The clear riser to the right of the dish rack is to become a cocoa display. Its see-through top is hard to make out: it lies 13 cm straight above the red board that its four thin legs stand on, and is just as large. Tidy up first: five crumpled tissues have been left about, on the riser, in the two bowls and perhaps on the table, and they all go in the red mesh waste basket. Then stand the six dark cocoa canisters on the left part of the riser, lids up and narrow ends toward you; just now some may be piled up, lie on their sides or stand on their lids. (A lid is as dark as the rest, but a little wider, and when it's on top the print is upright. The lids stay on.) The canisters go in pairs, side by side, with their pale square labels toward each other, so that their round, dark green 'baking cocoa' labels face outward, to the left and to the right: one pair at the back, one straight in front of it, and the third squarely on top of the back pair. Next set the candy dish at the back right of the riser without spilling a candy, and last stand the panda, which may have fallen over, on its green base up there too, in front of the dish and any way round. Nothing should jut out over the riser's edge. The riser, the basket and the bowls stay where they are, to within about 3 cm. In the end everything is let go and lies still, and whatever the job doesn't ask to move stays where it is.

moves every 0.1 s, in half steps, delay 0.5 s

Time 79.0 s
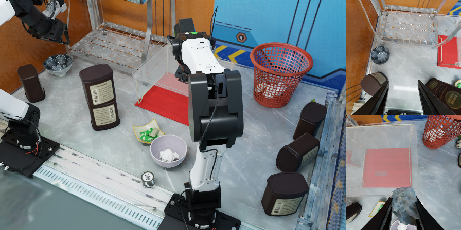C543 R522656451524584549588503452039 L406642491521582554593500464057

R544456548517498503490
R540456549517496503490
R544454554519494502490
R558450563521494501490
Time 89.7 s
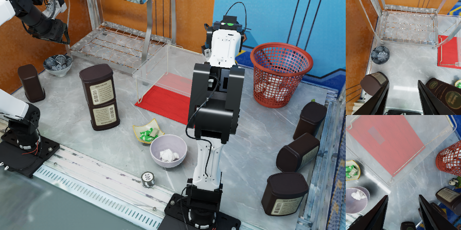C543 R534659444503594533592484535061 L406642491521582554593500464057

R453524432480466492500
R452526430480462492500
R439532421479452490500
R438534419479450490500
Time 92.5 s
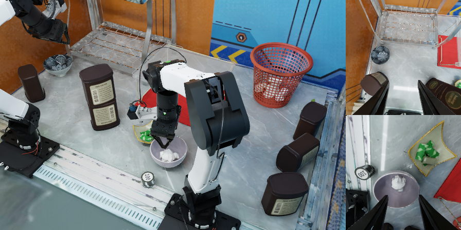C543 R496682415497600505522496598061 L406642491521582554593500464057

R513510471490498494500
R512510470490498494500
R512510470490498494500
R512510470490498494500
R513510471490498494500
R513510471490498494500
R510506475492498493500
R509504478493498495500
R509504478493498495500
R511504477493498495500
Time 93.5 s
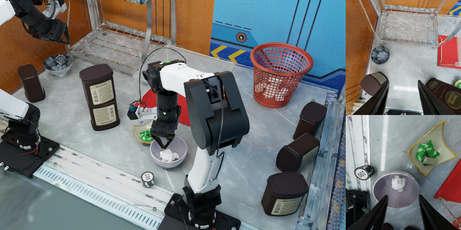C543 R496683415497600504522496598061 L406642491521582554593500464057

R511504477493498495500
R511504477493498495500
R511504477493498495500
R509504478493498495500
R508502480495498494500
R505500487
R505498491
R505498491
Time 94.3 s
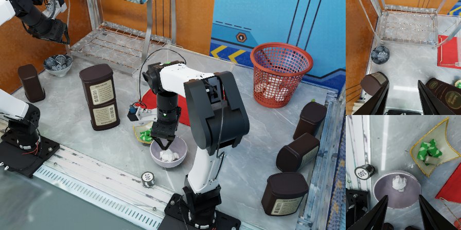C543 R496683414498600503521497598061 L406642491521582554593500464057

R505498491
R505498491
R505498491
R503498492 L500498478498498501538
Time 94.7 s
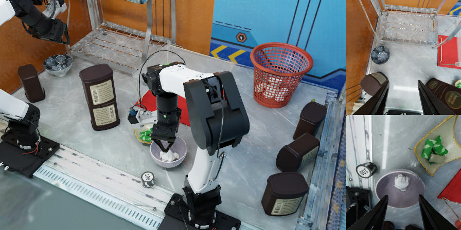C543 R496684412499600502520498598061 L406642491521582554593500464057

R504498494 L500496455497496504538
R503498496 L508488429500498504520
L511484414500500504500
L503490429500498504500
R500500500 L501490435499502503500
L507486432503508501500
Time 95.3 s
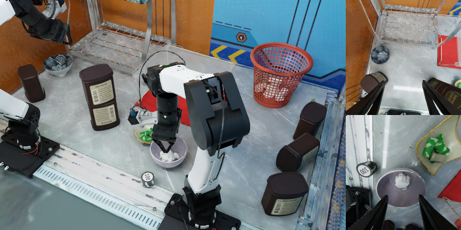C543 R497684412500600501520499598061 L406642490521582554593500463094

R498500501 L508484440503510501500
R499506503501500502500 L512478434506516499500
R500514504 L513474436507518496500
R500514504 L509482451506514499500
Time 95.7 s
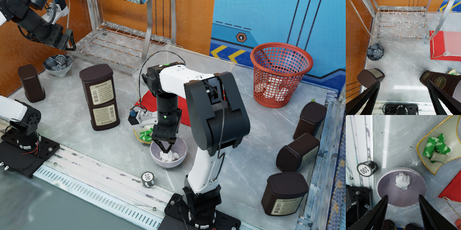C543 R497684411500600501520499598061 L410639477524581554591502458094

R497522508504500503500 L507484454507514496500
R496530511506500504500 L507482454506516495500
R496538511506500504500 L516480443507528492500
R495540513506500504500 L519478444507530488500
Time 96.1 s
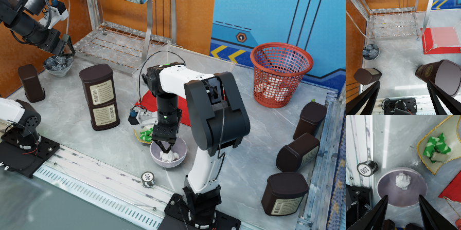C543 R497684411500600501520499598061 L414636467532578553584502446094

R495538516506500504500 L523486451507528488500
R495536516 L523490460506526486500
R495528516 L516496479505514491500
R495524513 L520508490503508492500
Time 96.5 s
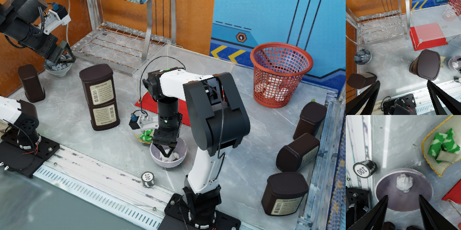C543 R498688410501600500520500598061 L419634457543576548573501432094

R495520513 L524512495503506492500
R498520510500500500500 L526516494503508492500
R497518508 L524510490503510492500
R499518507 L518508496502508495500
